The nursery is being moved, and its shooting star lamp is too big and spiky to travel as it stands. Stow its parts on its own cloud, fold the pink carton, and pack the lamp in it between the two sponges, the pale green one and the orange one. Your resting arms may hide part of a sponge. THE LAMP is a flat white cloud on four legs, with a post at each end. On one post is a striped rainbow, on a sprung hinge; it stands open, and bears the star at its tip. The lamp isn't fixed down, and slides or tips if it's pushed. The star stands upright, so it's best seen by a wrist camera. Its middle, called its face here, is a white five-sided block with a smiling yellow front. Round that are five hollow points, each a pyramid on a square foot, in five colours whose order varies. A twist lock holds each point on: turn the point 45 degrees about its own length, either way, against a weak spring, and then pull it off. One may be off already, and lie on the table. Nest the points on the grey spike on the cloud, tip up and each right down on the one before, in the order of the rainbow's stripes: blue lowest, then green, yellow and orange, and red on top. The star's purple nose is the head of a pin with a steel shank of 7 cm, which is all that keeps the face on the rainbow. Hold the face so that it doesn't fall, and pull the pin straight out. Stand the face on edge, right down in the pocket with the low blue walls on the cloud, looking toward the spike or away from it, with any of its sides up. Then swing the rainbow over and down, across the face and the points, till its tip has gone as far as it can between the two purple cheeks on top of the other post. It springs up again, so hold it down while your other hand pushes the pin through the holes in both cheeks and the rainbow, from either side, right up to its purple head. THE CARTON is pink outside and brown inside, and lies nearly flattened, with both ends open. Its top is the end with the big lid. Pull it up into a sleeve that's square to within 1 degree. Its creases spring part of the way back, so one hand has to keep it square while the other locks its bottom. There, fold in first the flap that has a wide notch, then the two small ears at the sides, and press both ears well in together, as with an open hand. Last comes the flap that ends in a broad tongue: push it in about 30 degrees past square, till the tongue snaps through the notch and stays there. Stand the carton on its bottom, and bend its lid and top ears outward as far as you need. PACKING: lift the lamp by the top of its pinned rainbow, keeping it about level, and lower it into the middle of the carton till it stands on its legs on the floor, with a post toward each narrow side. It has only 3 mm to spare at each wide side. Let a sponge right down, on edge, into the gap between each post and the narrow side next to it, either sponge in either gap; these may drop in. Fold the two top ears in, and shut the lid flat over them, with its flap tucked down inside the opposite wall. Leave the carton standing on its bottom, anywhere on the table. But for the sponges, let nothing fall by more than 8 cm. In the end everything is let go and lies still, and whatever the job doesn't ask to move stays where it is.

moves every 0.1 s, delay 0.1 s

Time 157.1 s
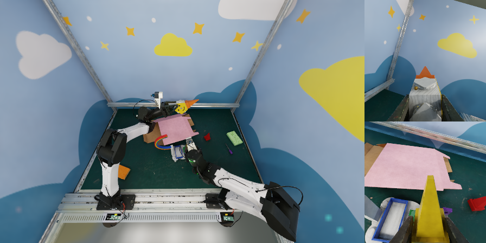C550 R514667340482539590595485526038 L496616378591464520508468406038

R486471512517508522500
R488475511514506519500
R492476509512505517500
R494478507511504516500
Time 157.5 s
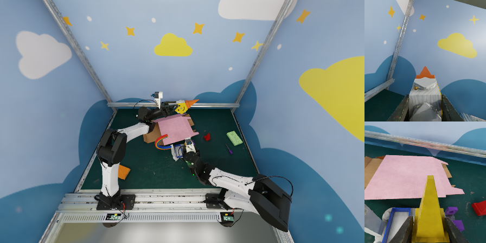C550 R512668341484532593597489521038 L496616378591464520508468406038

R494480506510503515500
R494483505509502514500
R494485505508502513500
R495483505507502512500
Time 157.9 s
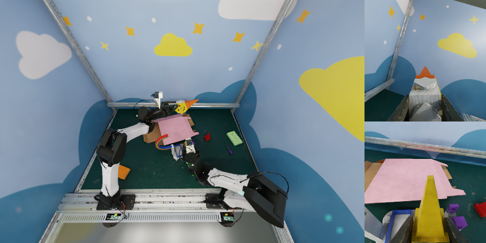C550 R512670342483529594598491520038 L496616378591464520508468406038

R495482504506502511500
R496480504506502511500
R496480504506502511500
R496480504506502511500
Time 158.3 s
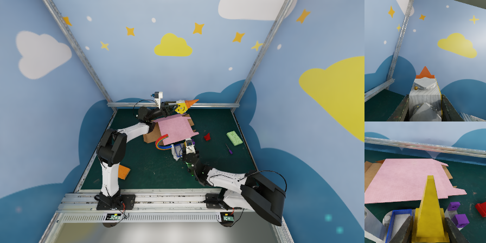C550 R512670342483528594598492520038 L496616378591464520508468406038

R496480504506502511500
R496480504506502511500
R496480504506501510500
R496481504506501509500
R496483503505501507500
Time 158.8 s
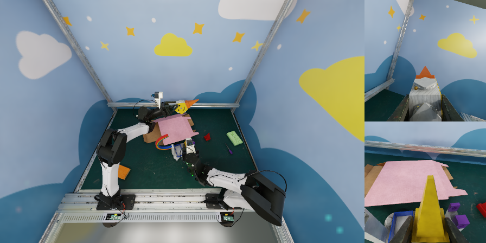C550 R511669342483527595598496519038 L496616378591464520508468406038

R497485503505501506500
R497486503505501505500
R497487502504501505500
R497487502504500505500
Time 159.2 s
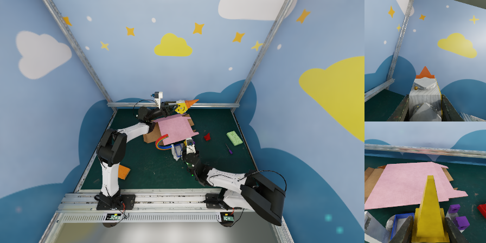C550 R511668342483526595598496518038 L496616378591464520508468406038

R498487502504500505500
R498488502504500504500
R497488502504500504500
R497489502503500504500
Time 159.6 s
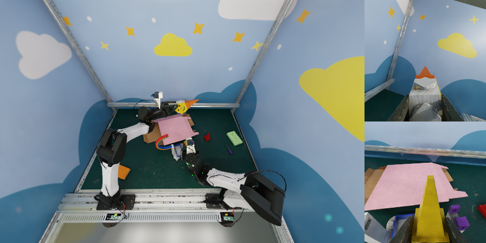C550 R511668342483525595598497518038 L496616378591464520508468406038

R498489502503500504500
R498489502503500504500
R498489502503500504500
R497489502503500504500
R497489501503500504500
R497489501503500504500
R498489502503500503500
R498489502503500503500
R498489502503500503500
R498489502503500503500
R497489502503500503500
R497489501503500503500
R498490501503500503500
R498491502503500503500
R498491501503500502500
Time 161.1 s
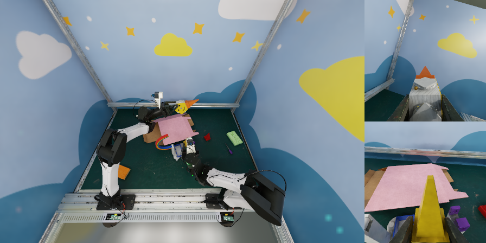C550 R511667343483523596598499518038 L496616378591464520508468406038

R499493501
R499496501
R499496500
R500497500
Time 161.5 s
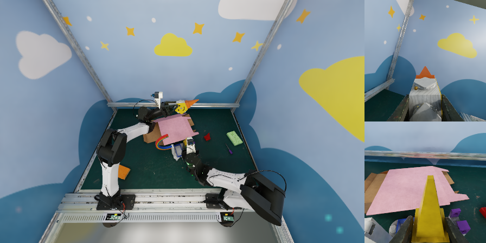C550 R511666343482522596598500518038 L496616378591464520508468406038

R500497500
R500498500
R499494504500497500500
R499490508501493499500
R498490509501490499500
R496491509501487499500
R492493507500485498500
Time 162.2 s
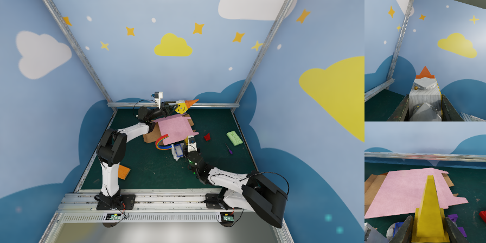C550 R512665346479522595598500522038 L496616378591464520508468406038

R491494504500487498500
R490494501501490499500
R490495499501492499500
R493495499501494499500
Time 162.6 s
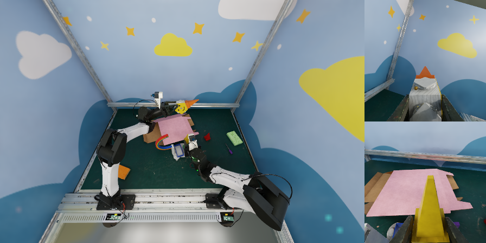C550 R511664347472523593596500529038 L496616378591464520508468406038

R495495500501496500500
R496495500501497500500
R497494500
R497494500
